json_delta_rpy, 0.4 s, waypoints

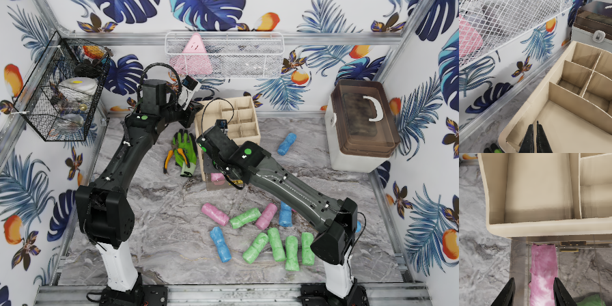R 360 57 249, 58 24 -77, 14 -97 -20, 39. L 532 113 296, 63 -64 -44, -73 -69 -4, 5. Camera -86 26 944, 56 -1 -83, -1 -100 1

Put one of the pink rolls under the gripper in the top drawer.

{"right": {"position": {"x": -20.5, "y": -59.8, "z": 20.0}, "rotation": {"roll": -1.1, "pitch": 0.9, "yaw": 0.2}, "grip": 0.68}, "left": {"position": {"x": -6.0, "y": 2.1, "z": -26.0}, "rotation": {"roll": 1.6, "pitch": 5.8, "yaw": 1.1}}}
